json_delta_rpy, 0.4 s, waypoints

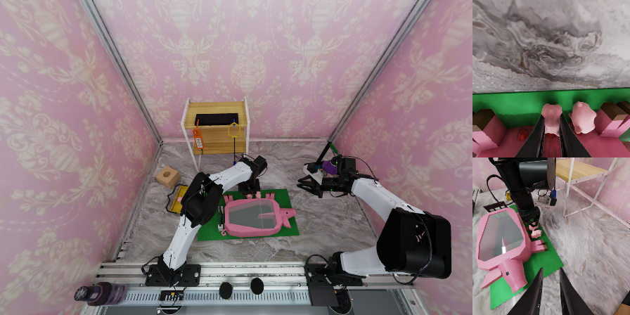R 325 -226 154, 35 77 -54, 90 -43 -2, 25. L 340 -1 31, 4 -7 -100, 5 -100 7, 20. Camera -51 64 797, 63 0 -77, 0 -100 0

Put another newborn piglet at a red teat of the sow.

{"right": {"position": {"x": -0.5, "y": -0.1, "z": -0.1}, "rotation": {"roll": 0.2, "pitch": 0.0, "yaw": -0.3}}, "left": {"position": {"x": -4.0, "y": 0.0, "z": -6.0}, "rotation": {"roll": -0.2, "pitch": 0.0, "yaw": -0.1}, "grip": 0.19}}
